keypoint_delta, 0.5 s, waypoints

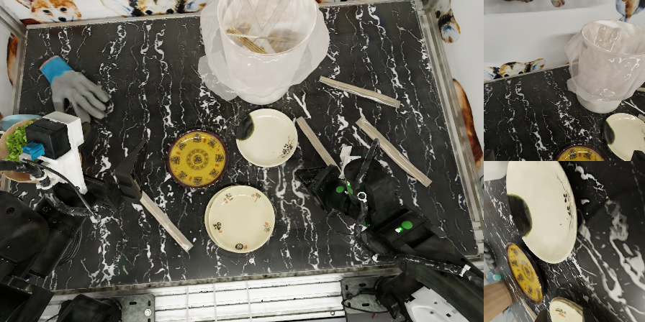R 127 658 128, -55 68 48, 50 73 -46, 23. L -193 429 139, 31 31 90, 95 -5 -31, 92. Camera 746, -1 97 24, 100 1 0

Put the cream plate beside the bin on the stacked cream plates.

R506493521502491511504499507 L500500500
